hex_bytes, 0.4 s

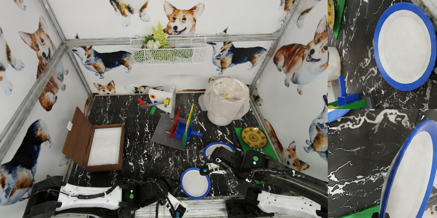R 258 734 293, 4 87 49, -18 -48 86, 4. L 46 779 212, 72 57 40, -38 80 -45, 28. Camera 894, -1 77 63, 100 1 0

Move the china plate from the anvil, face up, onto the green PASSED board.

6777BB91A7BB5DEAC4FFF92A9AC8B37BC6BA886B38
